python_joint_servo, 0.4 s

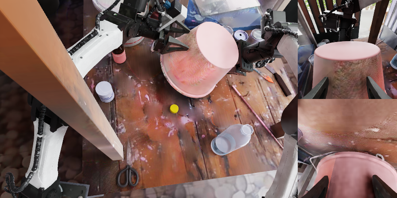R joints 1 139 121 -63 -35 83, 504 -208 66, 13 58 -81, -97 -10 -23, 70. L joints -22 135 119 -21 65 36, 481 -44 205, -2 -97 -26, -100 2 -2, 61. Camera 51 18 718, 39 5 -92, 12 -99 0
right.servo_j([0.011, 2.425, 2.109, -1.095, -0.611, 1.455])
right.gripper.move(0.070)
left.servo_j([-0.381, 2.364, 2.085, -0.372, 1.127, 0.622])
left.gripper.move(0.061)

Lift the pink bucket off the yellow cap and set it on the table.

right.servo_j([0.020, 2.520, 2.257, -1.210, -0.572, 1.430])
left.servo_j([-0.395, 2.407, 2.079, -0.405, 1.048, 0.663])
left.gripper.move(0.060)
